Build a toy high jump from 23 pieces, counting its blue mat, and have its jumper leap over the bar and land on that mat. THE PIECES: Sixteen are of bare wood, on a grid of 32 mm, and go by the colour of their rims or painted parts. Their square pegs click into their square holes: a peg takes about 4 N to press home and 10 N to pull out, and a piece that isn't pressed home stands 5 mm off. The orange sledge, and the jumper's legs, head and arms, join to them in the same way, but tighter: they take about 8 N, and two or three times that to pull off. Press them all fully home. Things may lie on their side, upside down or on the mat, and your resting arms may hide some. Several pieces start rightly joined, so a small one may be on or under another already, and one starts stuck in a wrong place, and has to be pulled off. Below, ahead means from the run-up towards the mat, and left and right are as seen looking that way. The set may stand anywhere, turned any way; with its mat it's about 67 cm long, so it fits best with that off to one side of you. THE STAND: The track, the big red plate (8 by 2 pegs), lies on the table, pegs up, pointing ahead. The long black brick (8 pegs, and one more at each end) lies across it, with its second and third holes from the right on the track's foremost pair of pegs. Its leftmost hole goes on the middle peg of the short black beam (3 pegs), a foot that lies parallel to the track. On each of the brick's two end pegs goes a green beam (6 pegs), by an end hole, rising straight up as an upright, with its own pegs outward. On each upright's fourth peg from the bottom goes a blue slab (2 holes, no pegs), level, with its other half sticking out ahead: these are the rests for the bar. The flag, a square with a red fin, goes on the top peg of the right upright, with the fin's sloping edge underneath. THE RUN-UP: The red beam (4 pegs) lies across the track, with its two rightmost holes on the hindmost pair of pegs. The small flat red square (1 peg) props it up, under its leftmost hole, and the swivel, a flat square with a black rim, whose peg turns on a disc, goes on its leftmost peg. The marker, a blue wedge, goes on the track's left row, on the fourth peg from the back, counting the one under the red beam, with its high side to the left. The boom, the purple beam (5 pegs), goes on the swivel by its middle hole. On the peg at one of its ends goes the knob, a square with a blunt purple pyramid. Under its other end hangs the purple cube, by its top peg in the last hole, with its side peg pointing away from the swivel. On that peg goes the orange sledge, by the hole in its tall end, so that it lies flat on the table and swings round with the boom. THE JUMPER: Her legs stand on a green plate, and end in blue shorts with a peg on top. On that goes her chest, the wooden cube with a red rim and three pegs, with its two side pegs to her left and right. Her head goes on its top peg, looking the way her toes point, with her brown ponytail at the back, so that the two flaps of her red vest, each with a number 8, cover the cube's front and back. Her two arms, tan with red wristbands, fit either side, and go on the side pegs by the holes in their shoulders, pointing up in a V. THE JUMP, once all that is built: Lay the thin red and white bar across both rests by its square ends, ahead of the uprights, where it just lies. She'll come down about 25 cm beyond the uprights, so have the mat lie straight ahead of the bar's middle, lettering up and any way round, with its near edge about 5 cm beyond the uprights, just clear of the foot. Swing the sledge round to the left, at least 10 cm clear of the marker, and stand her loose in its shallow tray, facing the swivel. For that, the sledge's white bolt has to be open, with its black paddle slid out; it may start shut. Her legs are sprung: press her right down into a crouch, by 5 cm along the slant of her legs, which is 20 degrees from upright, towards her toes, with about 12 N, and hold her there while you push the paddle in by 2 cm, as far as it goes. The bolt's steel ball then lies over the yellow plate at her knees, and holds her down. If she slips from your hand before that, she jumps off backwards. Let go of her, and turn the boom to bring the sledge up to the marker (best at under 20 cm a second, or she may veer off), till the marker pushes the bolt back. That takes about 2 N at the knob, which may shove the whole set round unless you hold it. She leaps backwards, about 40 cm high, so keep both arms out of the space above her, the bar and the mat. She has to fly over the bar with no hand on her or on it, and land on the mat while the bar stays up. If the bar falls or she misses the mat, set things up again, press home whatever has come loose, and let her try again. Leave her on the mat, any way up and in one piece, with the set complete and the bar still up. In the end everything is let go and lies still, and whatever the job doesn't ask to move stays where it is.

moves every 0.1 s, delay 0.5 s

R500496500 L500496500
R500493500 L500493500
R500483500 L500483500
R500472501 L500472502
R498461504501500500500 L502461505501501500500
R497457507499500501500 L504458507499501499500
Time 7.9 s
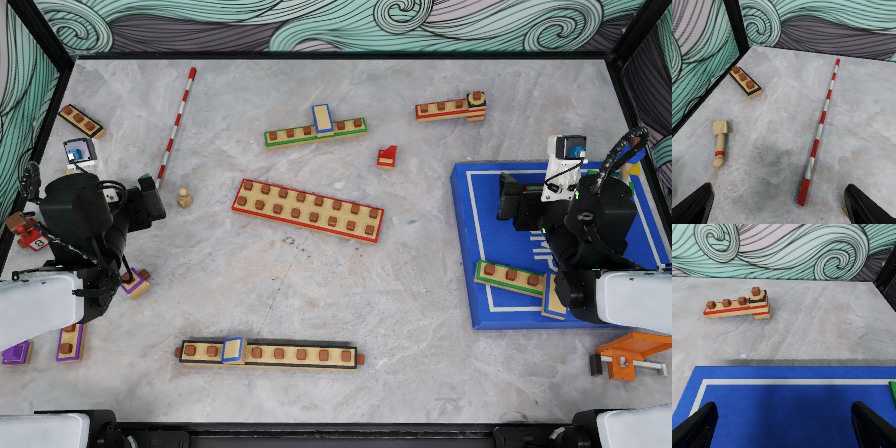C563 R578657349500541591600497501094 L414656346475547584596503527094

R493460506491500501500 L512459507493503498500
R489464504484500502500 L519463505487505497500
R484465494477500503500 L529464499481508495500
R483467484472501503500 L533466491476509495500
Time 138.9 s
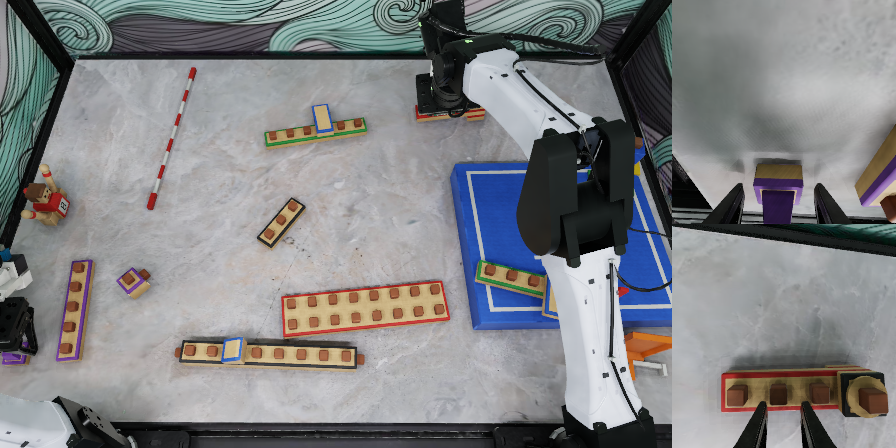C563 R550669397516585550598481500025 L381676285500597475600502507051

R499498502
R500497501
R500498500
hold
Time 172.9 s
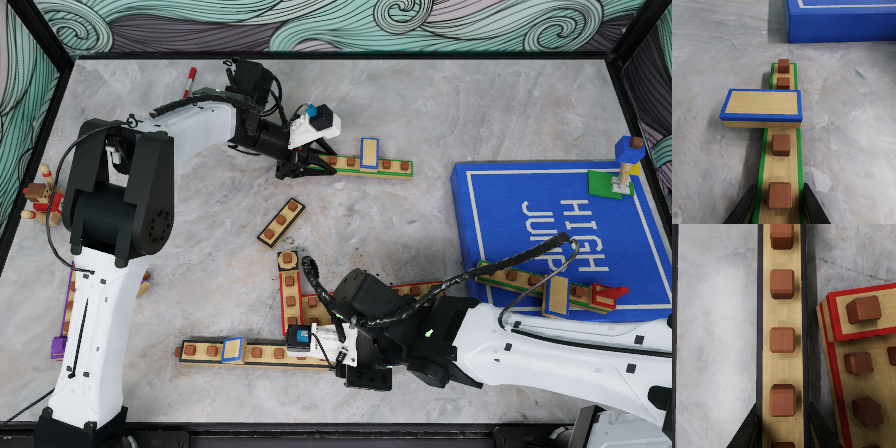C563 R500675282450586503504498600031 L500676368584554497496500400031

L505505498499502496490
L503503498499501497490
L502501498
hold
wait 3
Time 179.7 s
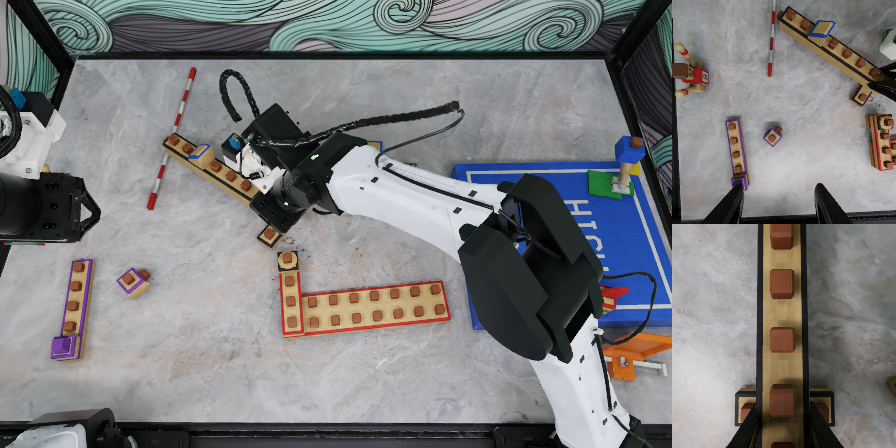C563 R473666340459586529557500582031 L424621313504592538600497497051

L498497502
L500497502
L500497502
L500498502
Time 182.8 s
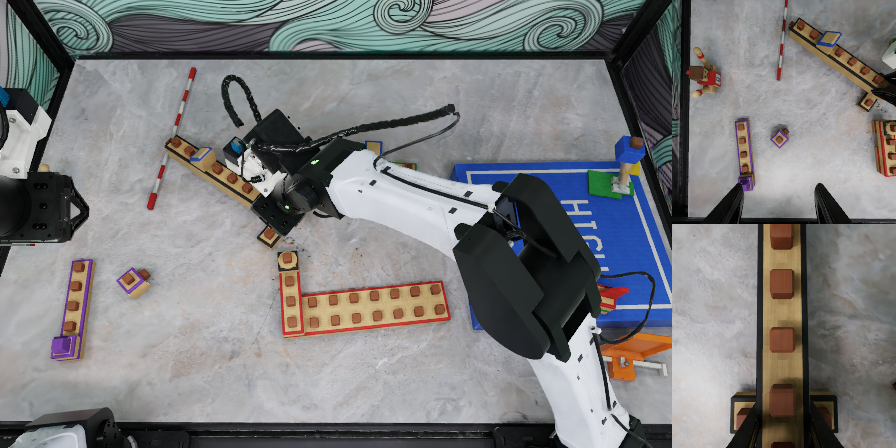C563 R474668341459586530558499582031 L422618313500591541600500500051

R502505499499500499490
R503508499
R504511498498500498490
R506516496497500497490
R509521494496500495490
R512527491495500494490
R515533488494500492490
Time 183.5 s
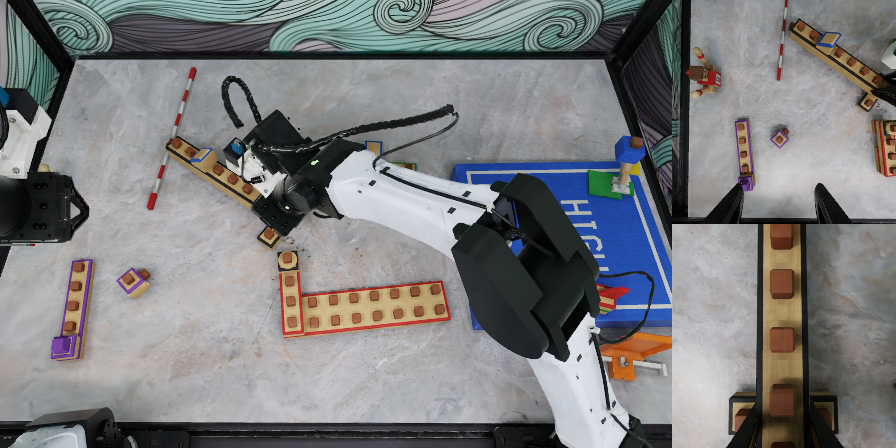C563 R474669341459586529558499582031 L422618313500591541600500500052

R518538485492500491490
R521542483490500489490
R525546479489500487490
R529553476487500484490
R529552476487500484490
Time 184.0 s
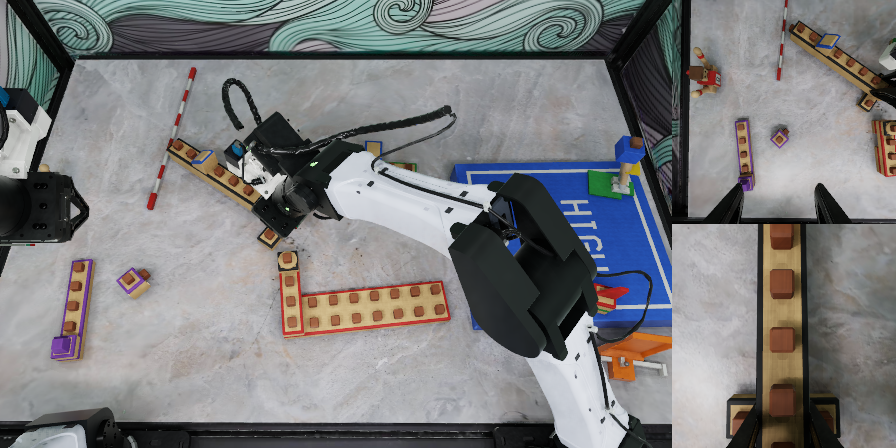C563 R474670340460587529558499582031 L422618313500591541600500500052

R529552475487500485490
R518534485491500491490
R508517493496500496490
R504506497498500498490
R500495501500500501490
R500496501
R500496501
R500498501
R500500501
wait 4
R500496501 L502500504502502500500
R500492501 L504501509504504500500
R500482500 L507503520508508500500
R500472500 L511505528512512500500
R500462499499501503490 L516508534515517500500
R499454498499503506490 L518507538518520500500
R499450495497505511490 L520503539521521500500
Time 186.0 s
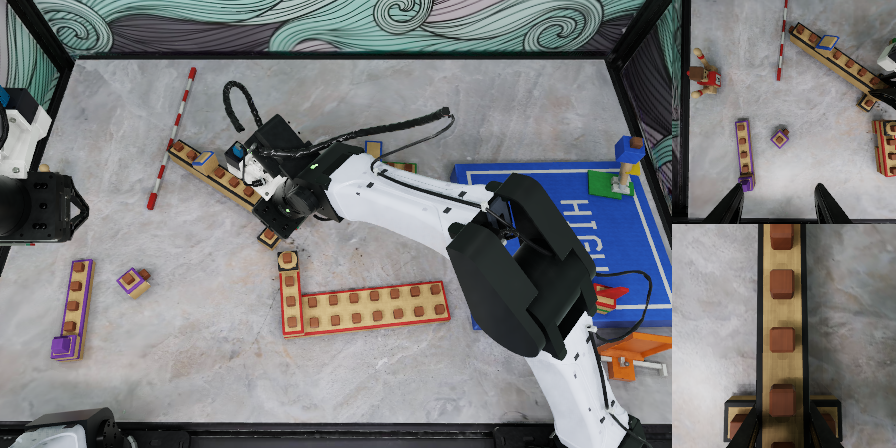C563 R474671340459587529558499582031 L422618313500591542600500499052

R498444493496507515490 L522499539523522501500
R496439492495508519490 L523495537524522502500
R497441490494508520490 L524492534525522503500
R497446488493508521490 L525489531526522503500
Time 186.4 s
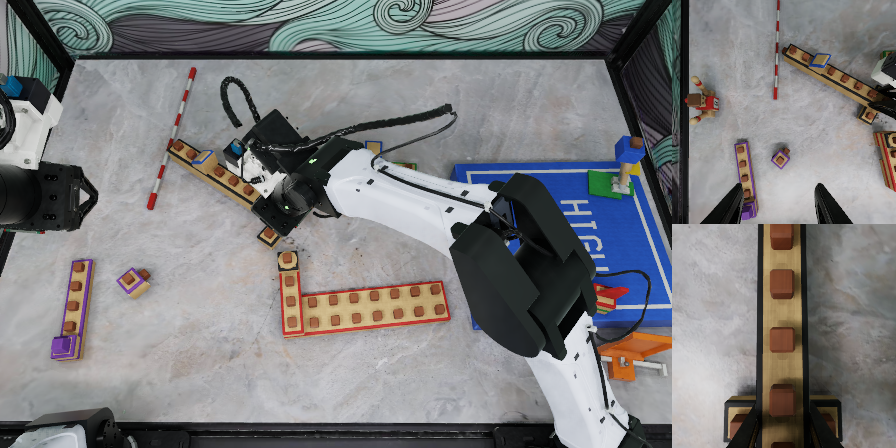C563 R474669340460587528558500582031 L423620320503586550599502490052

R497449487492508521490 L525488528526522504500
R497448486492507521490 L525486524526522505500
R496445487492507522490 L526484522527522505500
R496443486492506522490 L527484518527522506500
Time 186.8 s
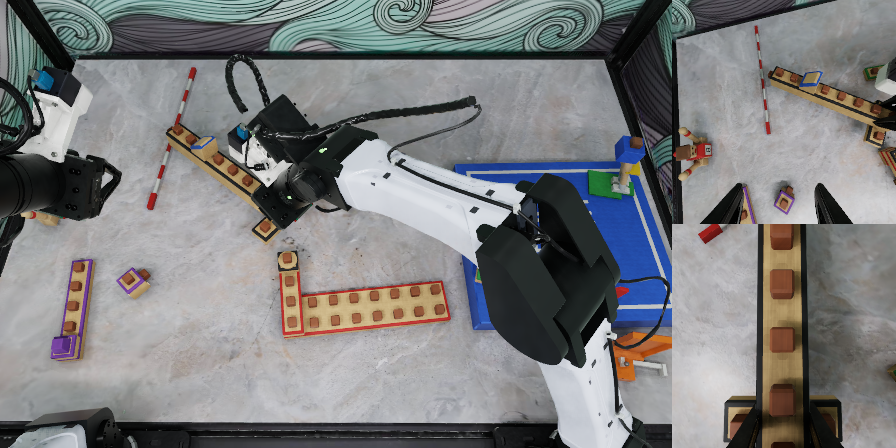C563 R474660339454585527563510577031 L427622331512577563596507473052

R497442485492506522490 L527483515527521506500
R498442484492505522490 L527482511527521507500
R499443482492504522490 L527481508528520507500
R501444481491504522490 L526480504528520508500
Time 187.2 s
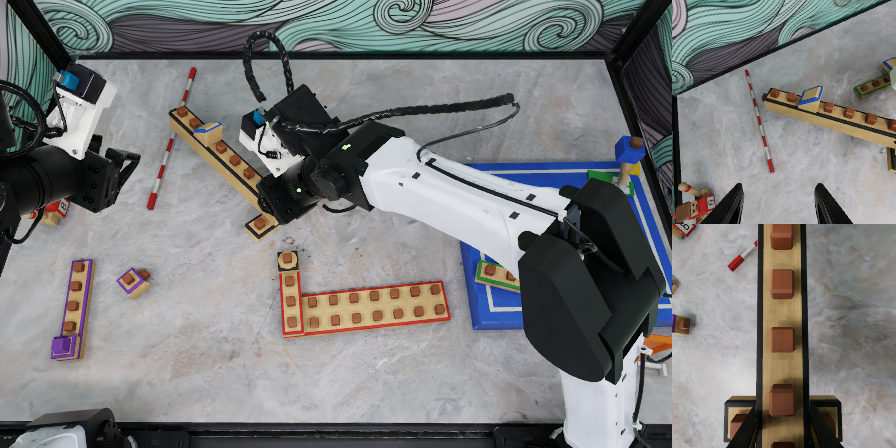C563 R475652335445580523567526569031 L432622338522563574589518459052

R502444480491503522490 L527480501528520508500
R503445479491502522490 L526479498529519509500
R503445478491502522490 L527480495529519509500
R504448477491501522490 L526481491528518509500
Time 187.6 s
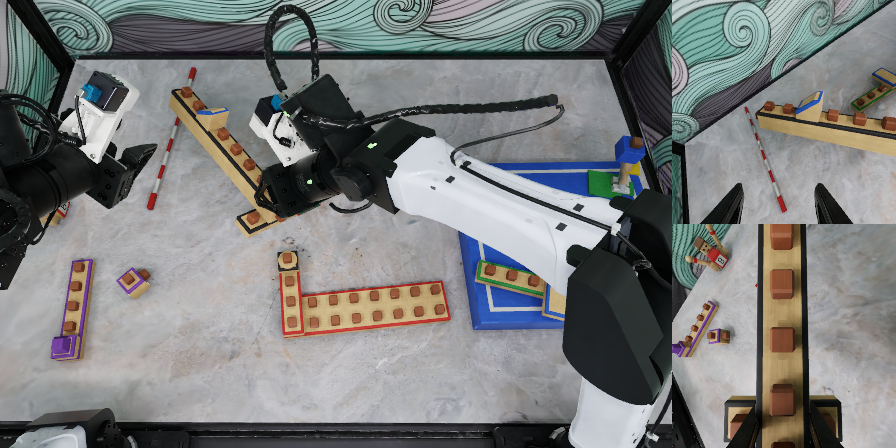C563 R475643332434573520567544560031 L437621343532549581580533449052

R505450475490500522490 L526481489529518510500
R507452474490499521490 L525481486529517510500
R508453473490498521490 L525482483529517510500
R509453472490498521490 L525483480529516510500
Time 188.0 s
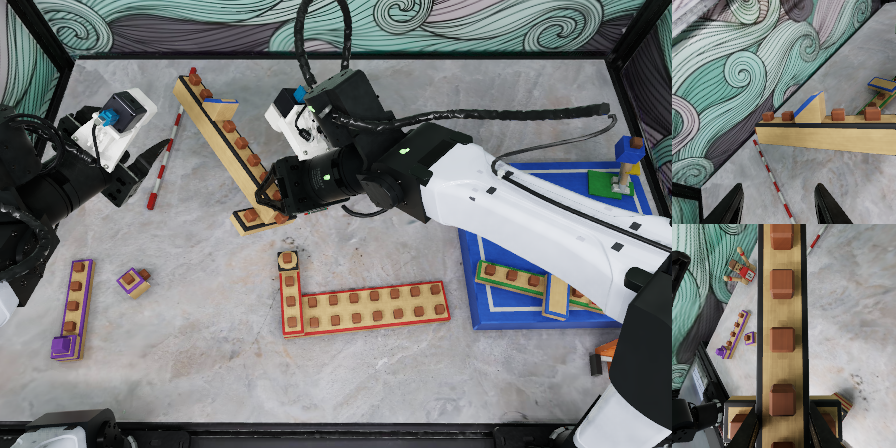C563 R477634326425564517562560550031 L442619344542533585568551447052

R510454470490497521490 L524483477529516511500
R512455468490496520490 L524484474529515511500
R513456467490495520490 L523485472529514511500
R515457465490494519490 L523487470529514511500
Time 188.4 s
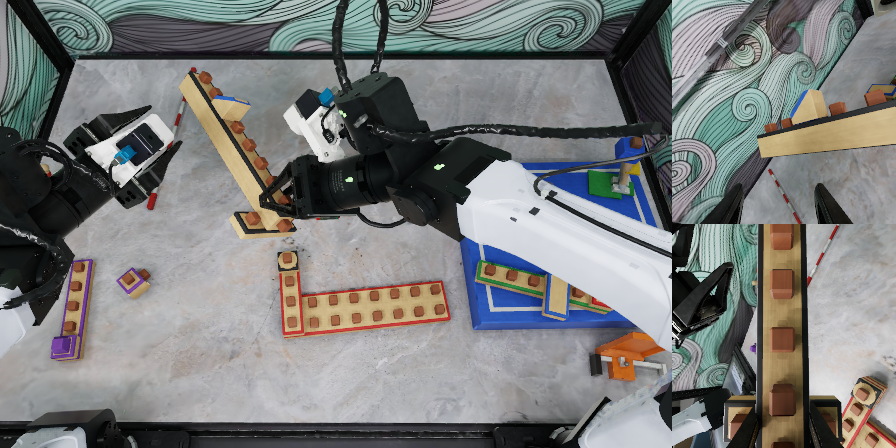C563 R480627320416554512554575538031 L447616342551518584555569452052

R516459464490493519490 L521488468528513511500
R511464473495494515490 L516490475521510508500
R510467475496493514490 L515491474520510507500
R510470476497493513490 L515493475519509507500
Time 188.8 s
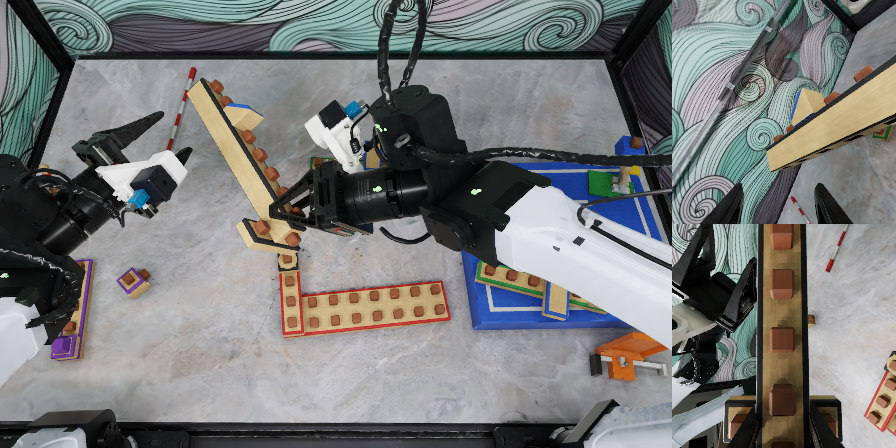C563 R484621312410543506543587526031 L452614338560504580541584464052

R512475475496494512490 L515498474517509507500
R510476478498494510490 L514498475516508506500
R507475483501495509490 L512498477514507505500
R506476487503496508490 L510499479512506504500
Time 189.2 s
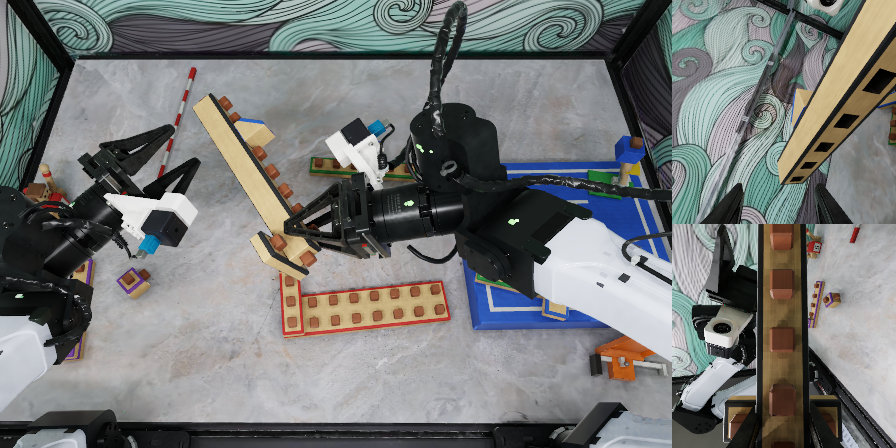C563 R488616304405531499531594514031 L456612331568493573530594481052

R506480489503497507490 L510500481510505504500
R506481489503497506490 L509500482509505504500
R505482491504497506490 L509502483508505503500
R504483492505497505490 L508503483507505503500
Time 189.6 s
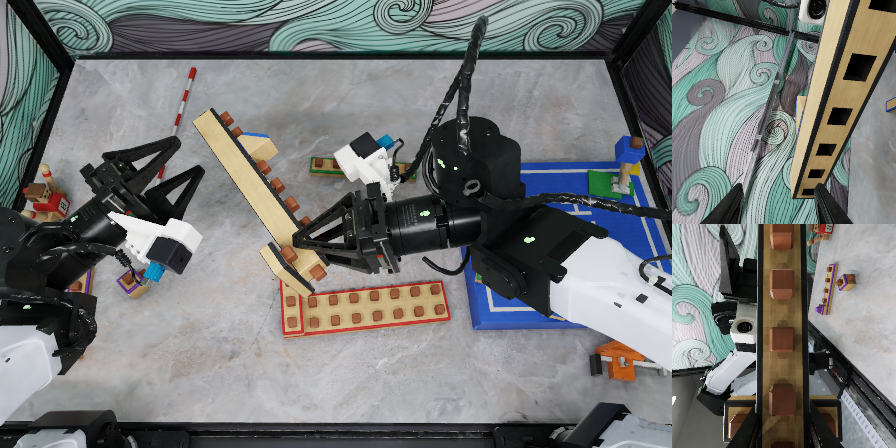C563 R491614299403525493525597507031 L459611326573487567523597495052

R504484493506497505490 L507505485505504502500
R503484493506498505490 L506505488503504501500
R503484493506498505490 L506504491501503501500
R503484493506498505490 L505504492
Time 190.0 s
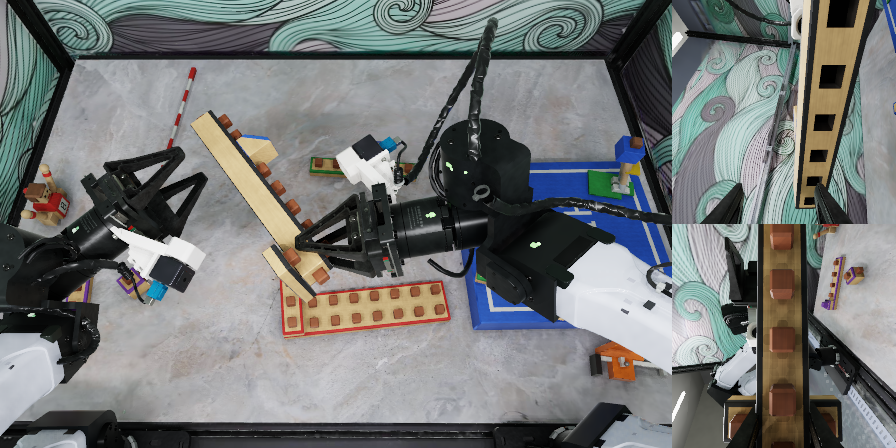C563 R491612298403523492522597505031 L461610322576483563519598504052

R503486494505498504490 L505506493
R501490496504498503490 L504506494
R500497499 L504507495498502500500
L502505497
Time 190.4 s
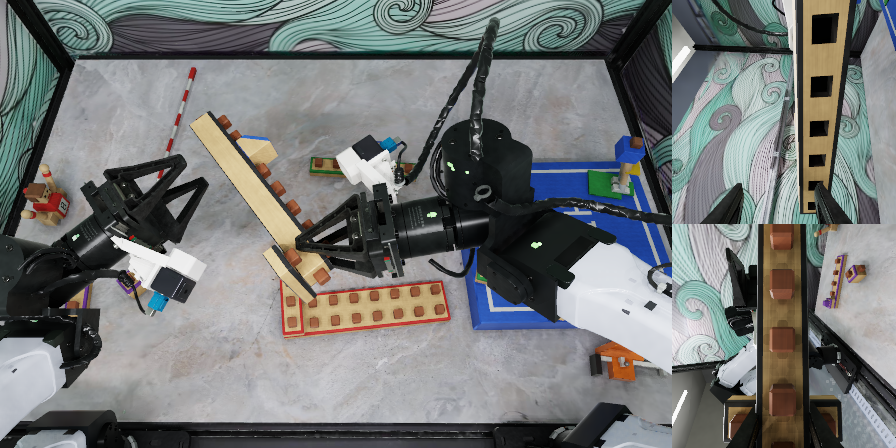C563 R492612297403522491522598504031 L461609320577481561517598510052

R500502501 L501503498
R500502501
R500502501
R500502501
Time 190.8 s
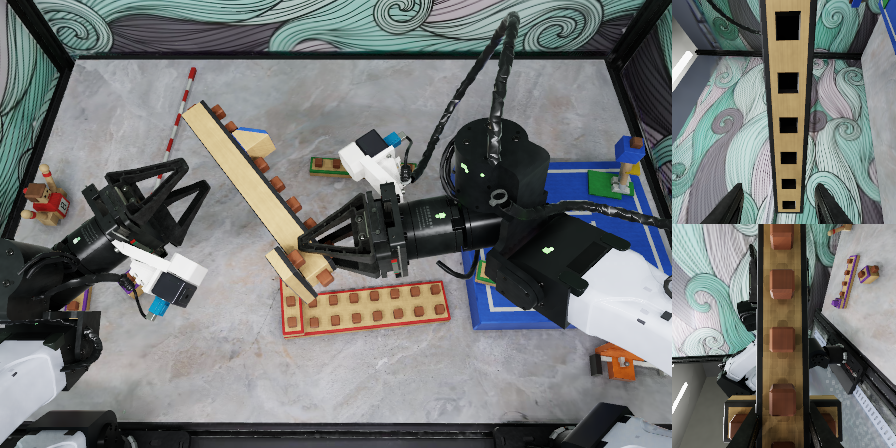C563 R492608296402518490517598509031 L462609319578481560516598511052

R500502501
R500502501
R500502501
R500502501
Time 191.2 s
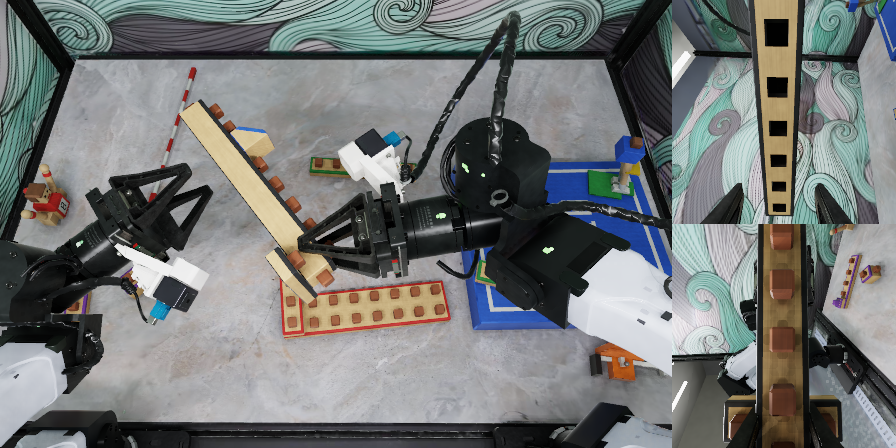C563 R492608296402518490517598510031 L463611318579481559516598510052

R500502501
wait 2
L505497503
L509493506500499499500
L513492510
L512491515500496500500
L507491517501495500500
L505493517501495501500
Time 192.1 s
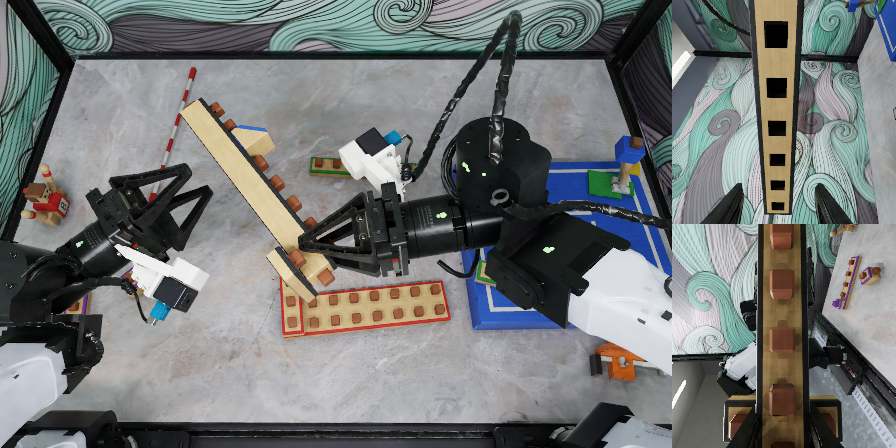C563 R493608296402518490517598510031 L463611318579481559516598510052

L504495517501495501500
L505494515502496501500
L504493513502496501500
L504493513502496501500
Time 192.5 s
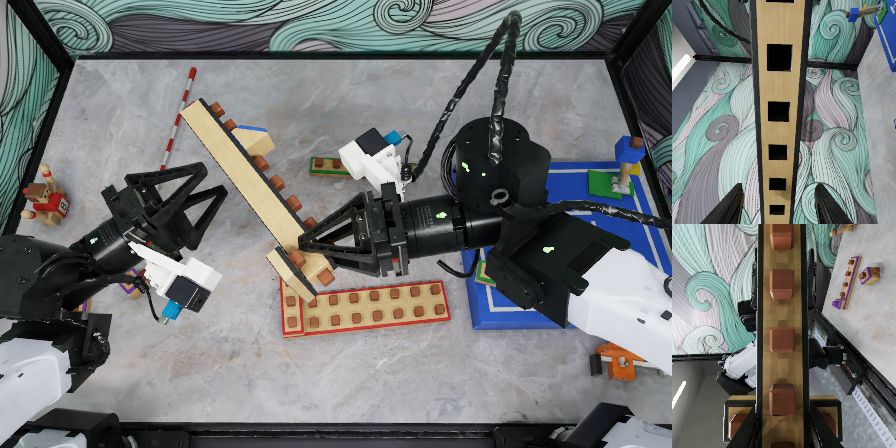C563 R493608296402518490517598510031 L468610318580481557517598508052

L504492513503497501500
L504493512502497501500
L502494510502497501500
L500492507503497500500
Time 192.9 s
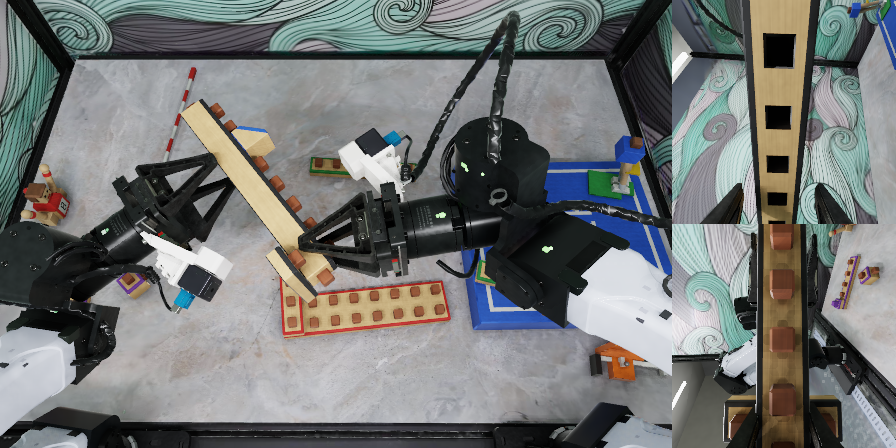C563 R492608296402518490517598510031 L470610321580482558517598507052

L499492507503497500500
L499492507503497500500
L500493507503498500500
L500494506502498501500
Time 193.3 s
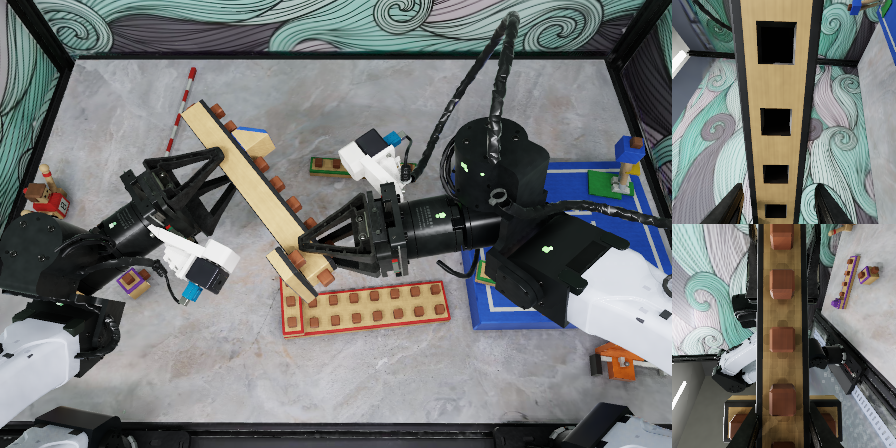C563 R493608296402518490517598510031 L471609323579483558516598507052

L500496503
L500498501
hold
hold
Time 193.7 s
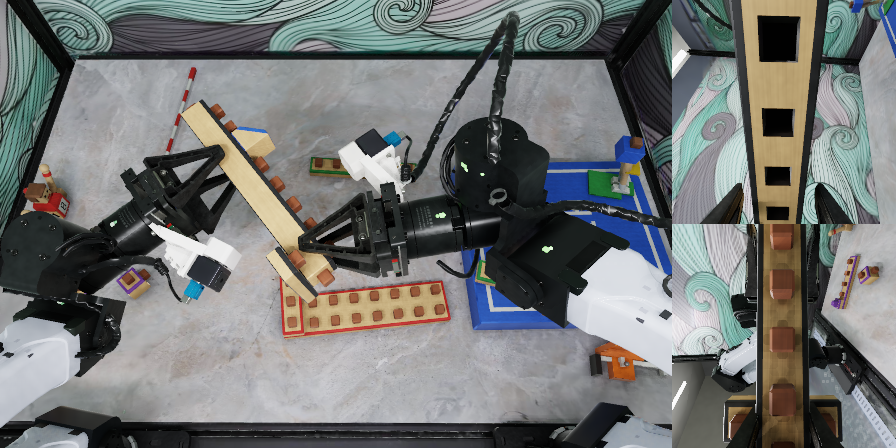C563 R493608296402518490517598510031 L471609323579482559517598508052

hold
hold
hold
L500499499501500499466
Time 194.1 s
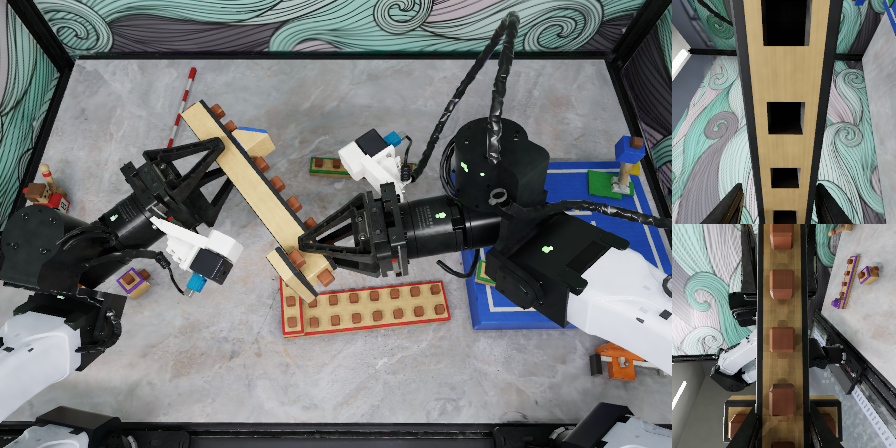C563 R493608296402518490517598510031 L471608325578482560516598510052

L500499499500500499466
L500499500500500499482
L500498499501500499487
L500498499501500499487
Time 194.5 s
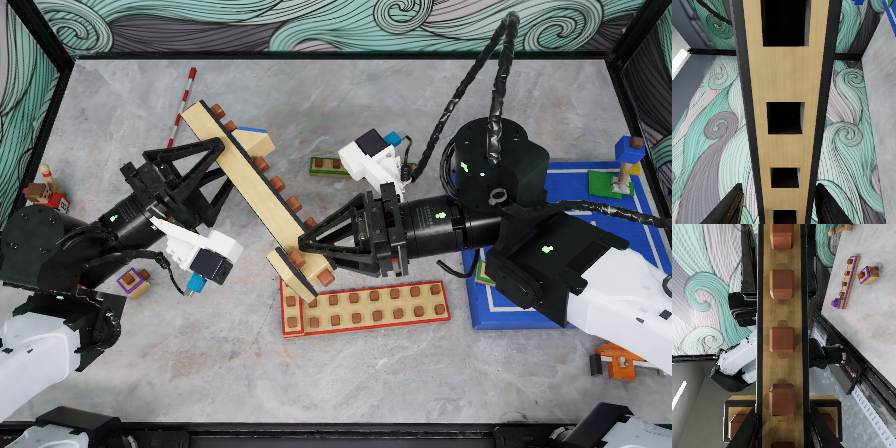C563 R493608296402518490517598510031 L471608325578482560515598510052

L500498499501500499487
hold
hold
hold
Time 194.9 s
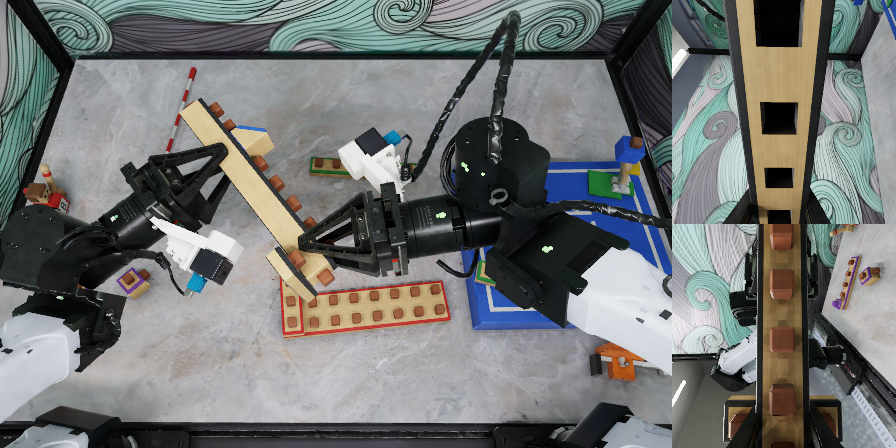C563 R492608296402518490517598511031 L471608325578482560515598509032

hold
R500501500499501500521
R500500500499501500521
R500501500499501500517
L499503501
L498505502
L498505502
R504501500 L499505502
R508500500 L500505502
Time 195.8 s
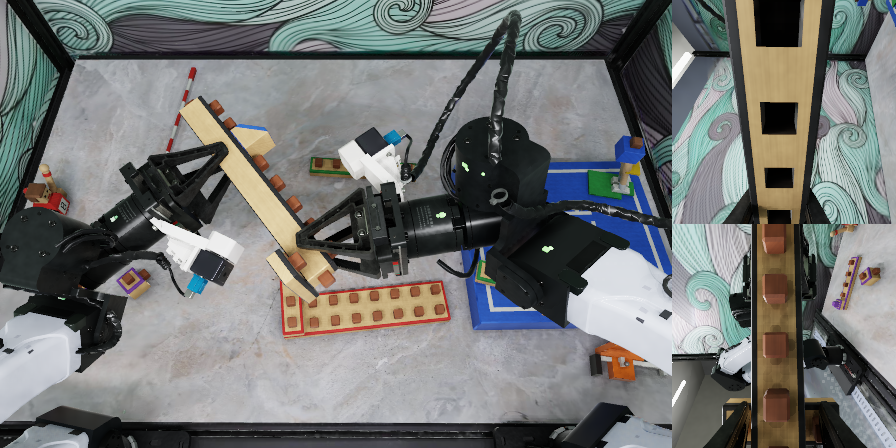C563 R492608296402518490517598511050 L472607324578480559516598512032

R517499500 L500504501
R526498501 L499504501
R529498500503498498500 L502503500497501500490
R528500498506496498500 L504501500497502499490
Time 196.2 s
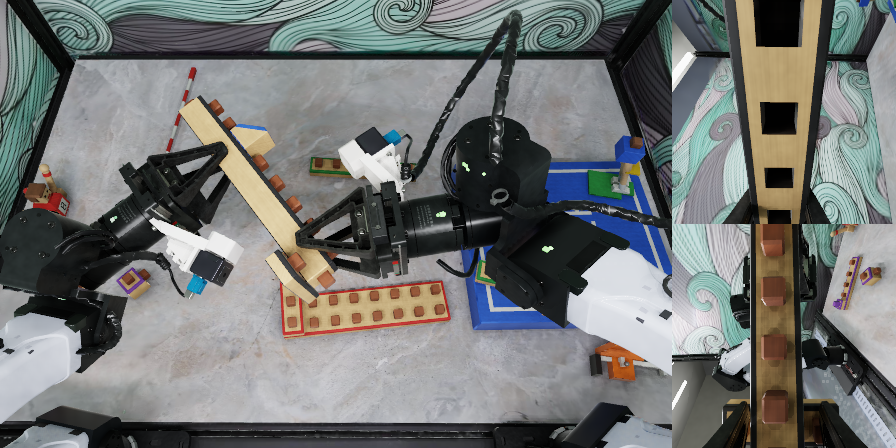C563 R492607296402518490517598510051 L472606324578480559517598512032

R522503497512494497500 L508501498494505497490
R516500498518493498500 L511500498492507495490
R512496499524492499500 L516499496490509493490
R510494500528491499500 L519497495489511492490
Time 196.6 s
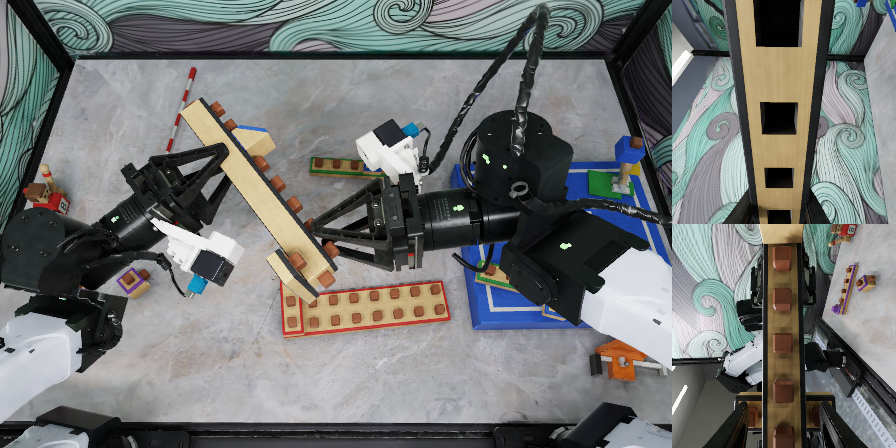C563 R497606299402517494516598510051 L472608324578481560516598510032

R509496502529491499500 L519494494489511492490
R509498502529491499500 L519491494489511492490
R509502502528491498500 L520488493489512491490
R510502502528491498500 L521489493489512491490
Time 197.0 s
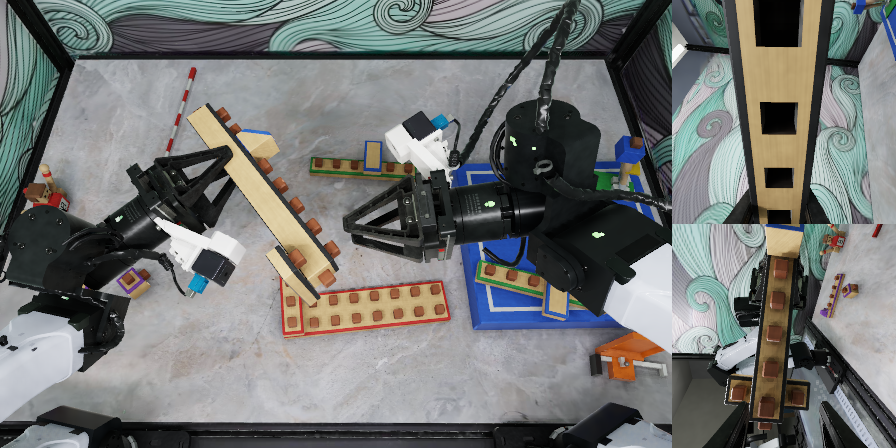C563 R504607301402521495519596520051 L473610324579483559519598502032

R510500502528491498500 L521491493488513492490
R510499501528490498500 L520491492489513492490
R510500500528490498500 L520489492489512492490
R510500500527489499500 L520489491489512492490
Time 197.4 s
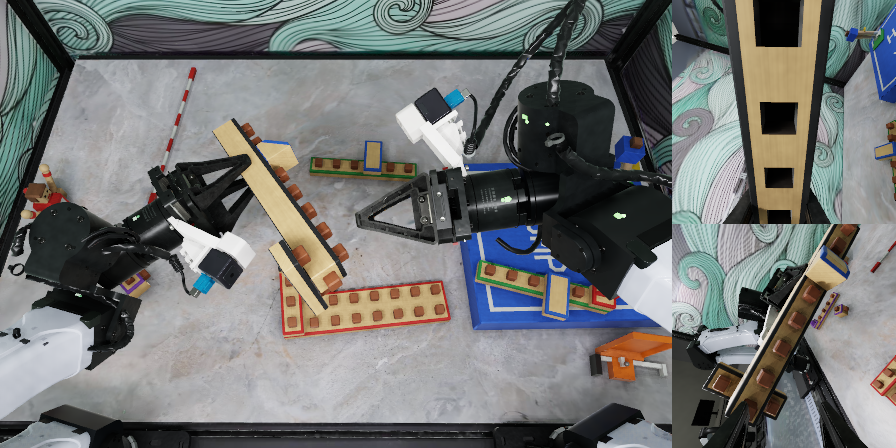C563 R507605303403523496518586548051 L478612323583486554526596486032

R510501499527489499500 L521488490489513492490
R510501499527489499500 L520489490489513492490
R510503497527488499500 L520489490488512493490
R510504497526488500500 L520489489489512493490
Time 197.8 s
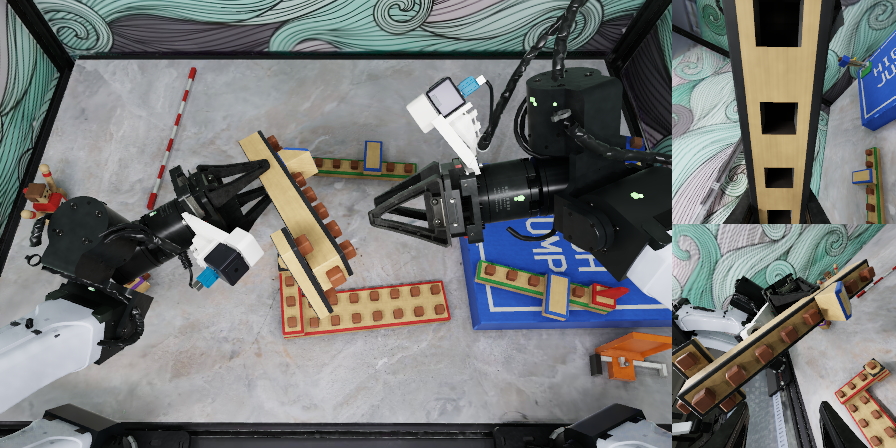C563 R510605305404527498518568571051 L483613321587488548530590468032

R510504497526488500500 L520487488489512493490
R510504497526488500500 L520490489488512493490
R510503496526487500500 L520491488488512494490
R510502496526487501500 L520490488488512494490
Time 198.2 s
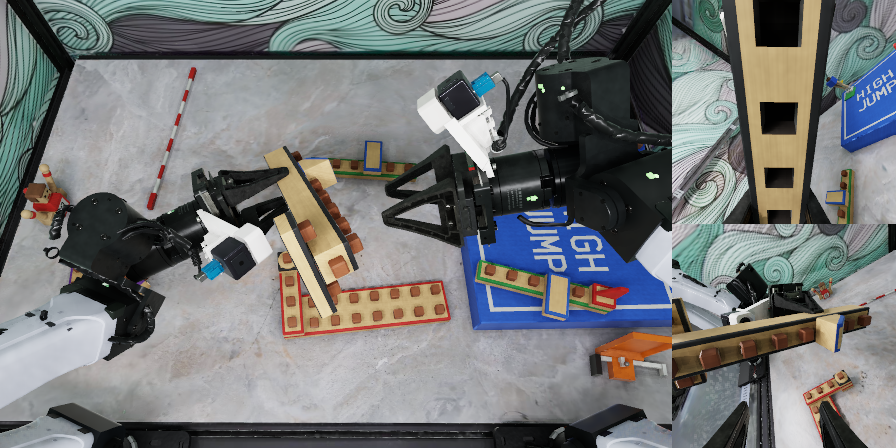C563 R514605307404530500514545588051 L489614319590490542532581451032

R510502495525487501500 L520489488489513494490
R510502494525487501500 L520489488488513494490
R509501494524487501500 L519490488488512494490
R508500493521488502500 L517489487490511495490
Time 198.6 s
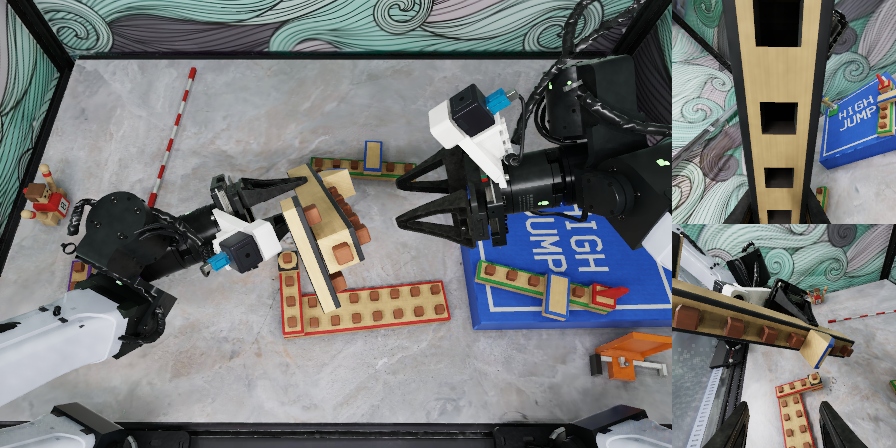C563 R517607309405532501507519598051 L494615316593491536532570436032

R506499493516489502500 L514487489494510495490
R505498493513490503500 L512486490496509495490
R504497493511491503500 L511487491497508496490
R504497493510492503500 L511486491498508496490
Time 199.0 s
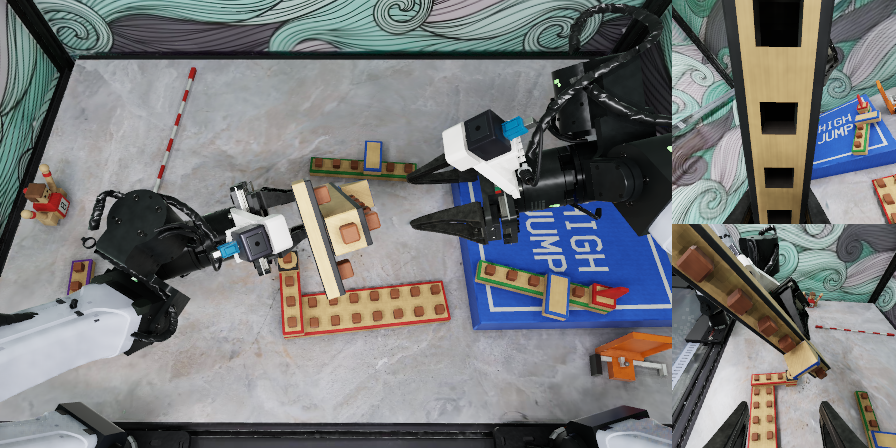C563 R521608310406534501498491600051 L499617314596492529528557423032

R503497492507492503500 L510485491500507496490
R503496493506493503500 L510486493500507496490
R503496493505493503500 L509487493500507496490
R502496493501495503500 L507485494502506496490
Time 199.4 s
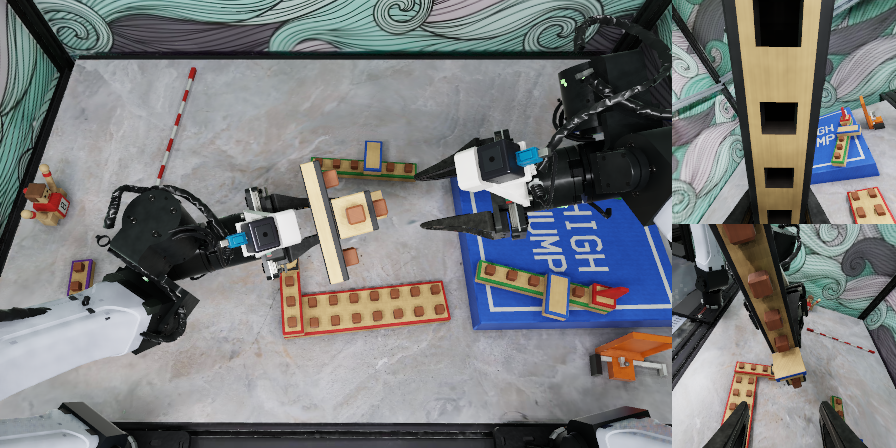C563 R523609310406535501490470595051 L503618311597494524524545414032

R500496493498496503500 L506484495505505497490
R499496492496497504500 L505482495506504497490
R499496493495497504500 L504482495507504497490
R499496493495497504500 L504483495507504497490
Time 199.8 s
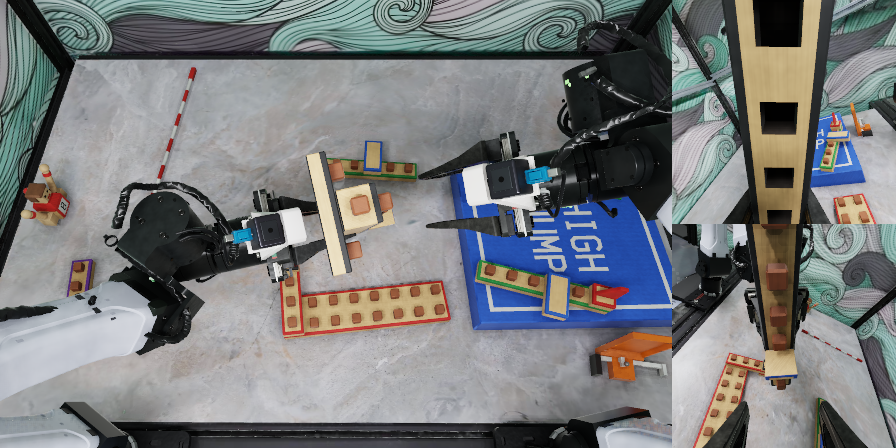C563 R525610310407535501485458590051 L505618310598494521521538410032

R499497494495498503500 L504484496507504497490
R499497495496499502500 L503485496506503497490
R500497497 L502490496505502498490
R500498498 L500495497503501499490
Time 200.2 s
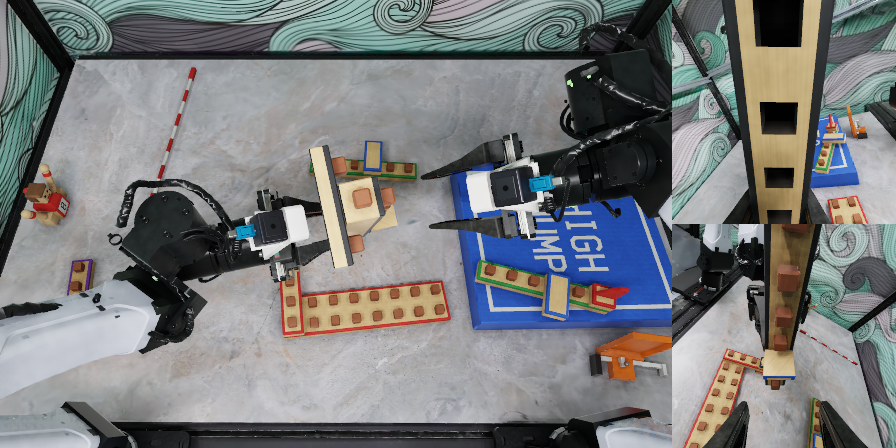C563 R525610310406535501483454587051 L506619310598494520520536409032

L500497499
L499497500
L499498501
L499498501
